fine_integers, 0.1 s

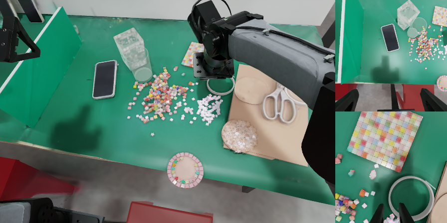R 465 -10 60, 38 7 -92, 17 -99 0, 23. L 277 348 316, 46 -3 -89, -1 -100 3, 92. Camera 54 -4 566, 46 17 -87, 18 -98 -10
46549,-963,5984,-30335,-2594,-6154,2282,27686,34845,31604,30249,-42,7353,9200

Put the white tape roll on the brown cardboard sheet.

46489,-963,5692,-30350,-2601,-6134,2200,27683,34844,31605,30248,-42,7353,9200
